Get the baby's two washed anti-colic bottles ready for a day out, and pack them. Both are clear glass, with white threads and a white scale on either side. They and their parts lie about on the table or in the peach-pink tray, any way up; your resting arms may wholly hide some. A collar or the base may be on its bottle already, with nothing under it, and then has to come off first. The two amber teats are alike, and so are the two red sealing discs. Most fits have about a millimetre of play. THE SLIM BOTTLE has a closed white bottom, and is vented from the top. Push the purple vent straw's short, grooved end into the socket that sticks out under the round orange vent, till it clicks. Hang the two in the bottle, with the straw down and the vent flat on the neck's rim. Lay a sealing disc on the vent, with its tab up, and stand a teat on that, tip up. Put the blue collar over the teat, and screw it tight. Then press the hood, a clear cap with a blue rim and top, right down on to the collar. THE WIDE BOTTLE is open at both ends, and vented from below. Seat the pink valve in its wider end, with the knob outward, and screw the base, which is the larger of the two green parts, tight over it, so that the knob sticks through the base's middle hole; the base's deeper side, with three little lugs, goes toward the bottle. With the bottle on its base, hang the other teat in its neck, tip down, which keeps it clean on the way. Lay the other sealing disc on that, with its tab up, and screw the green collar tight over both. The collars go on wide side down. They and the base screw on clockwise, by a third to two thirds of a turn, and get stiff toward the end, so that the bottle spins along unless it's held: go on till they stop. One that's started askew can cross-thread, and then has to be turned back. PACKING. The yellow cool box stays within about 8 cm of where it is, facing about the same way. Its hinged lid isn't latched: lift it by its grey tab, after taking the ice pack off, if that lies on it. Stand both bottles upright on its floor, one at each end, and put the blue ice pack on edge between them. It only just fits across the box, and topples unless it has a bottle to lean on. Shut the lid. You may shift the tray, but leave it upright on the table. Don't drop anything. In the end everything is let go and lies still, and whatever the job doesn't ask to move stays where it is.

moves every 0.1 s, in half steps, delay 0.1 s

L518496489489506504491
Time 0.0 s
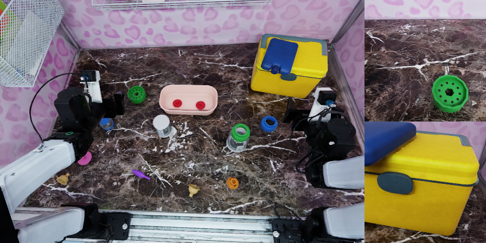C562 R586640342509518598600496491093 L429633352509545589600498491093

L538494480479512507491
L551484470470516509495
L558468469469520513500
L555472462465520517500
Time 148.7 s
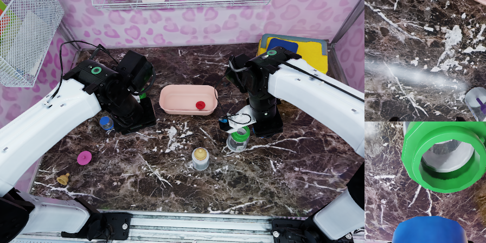C562 R548637318531595497494505600054 L463627319512599513596486525044

R463482431501514504490
R455482418501514504490
R462480433501512504490
R466482432501514504490
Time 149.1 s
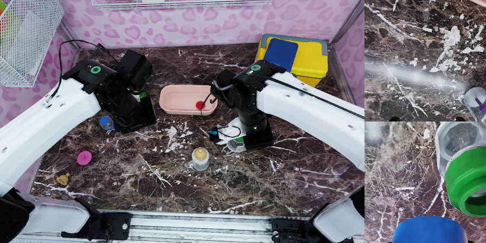C562 R541636310531595498495504600054 L463627319512598513596485524044

R465484428501516504490
R457484416499516504490
R468482432499514506490
R470486434499516506490
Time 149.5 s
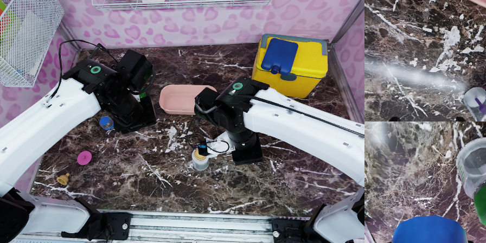C562 R534636300531595498497503600054 L463627320512598513596485524044

R469488430499516504490
R462490423499514504490
R462510423497512504490
R469532430497516504490
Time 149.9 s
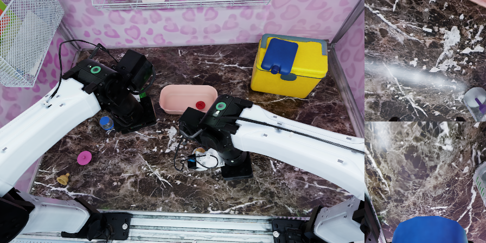C562 R527636291531595498499502600054 L463627320512598513596485524044

R480532450498514502490
R480548471499514506490
R482564485501512506490
R486574488501510506490
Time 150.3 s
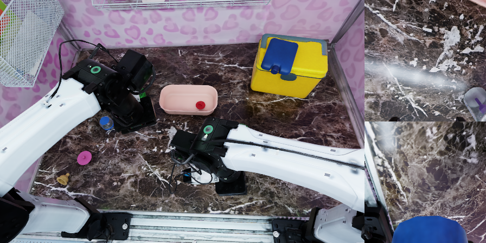C562 R526643284532595496502503600054 L463627320512598513596485524044

R481572491501506508490
R478562496502506511490
R478554498502504511490
R480546499500504510490
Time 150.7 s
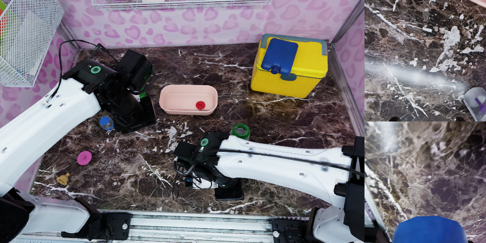C562 R526654283533594495504503600054 L463627320512598513596485524044

R482530497501504508490
R485522495501504508490
R488520496501504508490
R491520494499502506490
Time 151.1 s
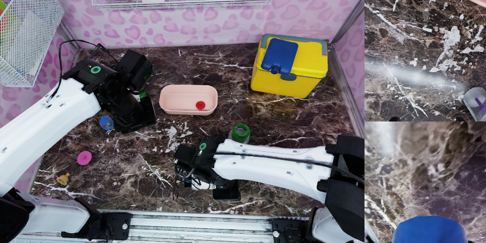C562 R525660283532595496505502600054 L463627320512598513596485524044

R493520493
R491520494
R493514493
R493512493
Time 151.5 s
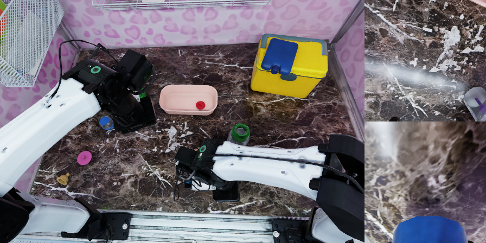C562 R525663283531595496505502600054 L463627319512598513596485524044

R493512493
R493510493
R495506491
R495502491
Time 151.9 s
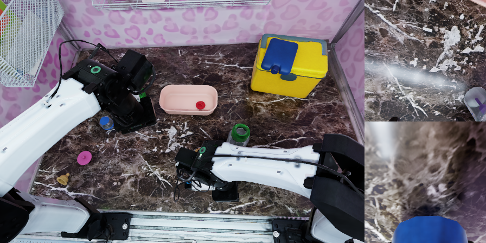C562 R524665283531595497505502600054 L463627319512598513596485524044

R495500491
R495500491
R495498491
R495498493
R497498495
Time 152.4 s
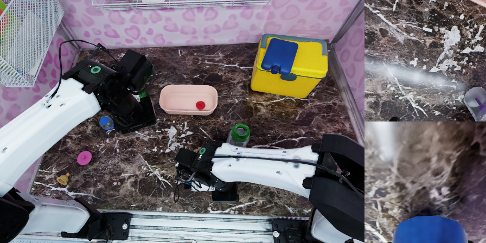C562 R524665283530595496505503600054 L463627319512598513596485524044

hold
hold
hold
R500500500
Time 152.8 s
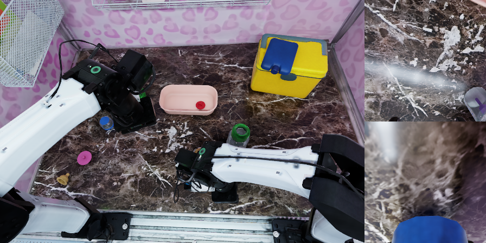C562 R524665282530595495506503600054 L463627319512598513596485524044

R500504500
R500506500
R498508502
R498510502
R498512502
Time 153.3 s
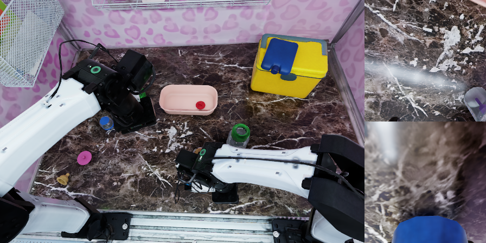C562 R524666282530595495506503600054 L463627319512598513596485524044

R498514502
R498514502
R500516502
R502518500
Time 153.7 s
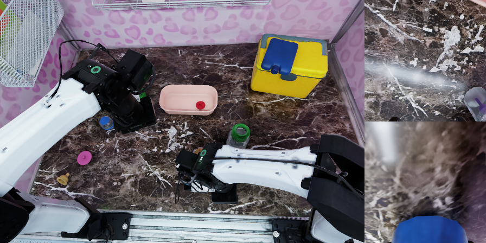C562 R524667282528596496506503600054 L463627319512598513596485524044

R502520498
R502520500
R502516500
R500500500500500500490
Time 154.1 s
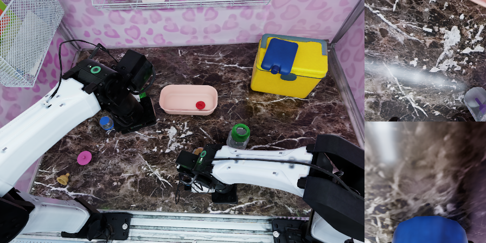C562 R524668282528596496506503600054 L463627319512598513596485524044

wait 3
R500500500500500500516
R500500500500500500516
R500500500500500500515
hold
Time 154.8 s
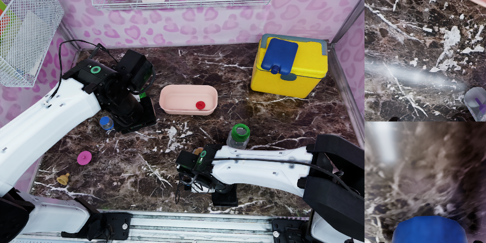C562 R524668282528596496506503600068 L463627319512598513596485524044

hold
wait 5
R494478501500500500514
R490454500500500502514
R488436500501500508507
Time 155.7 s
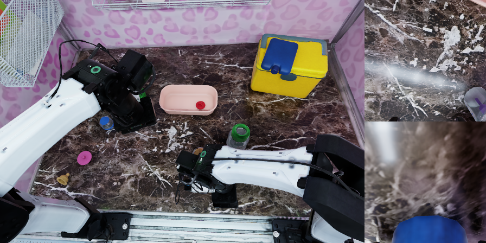C562 R524668282529596496505503600078 L463627319512598513596485524044

R488426502502500514500
R496430499501500520500
R504440499500500524500
R508454499498500526500
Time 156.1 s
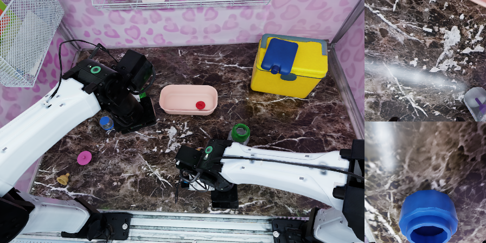C562 R521658282520598497506501600082 L463627319512598513596485524044

R514468498498498526500
R510482500497498520500
R500488502499496518500
R493492505500496514500
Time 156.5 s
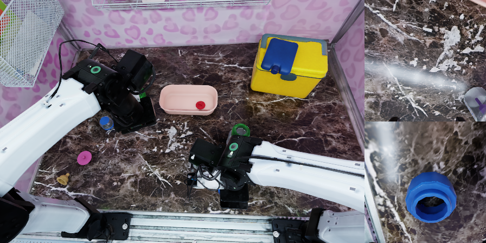C562 R524653281509600497507503600082 L463627319512598513596485524044

R491496507500496510500
R493496507501498506500
R493496507501498506500
R493496507
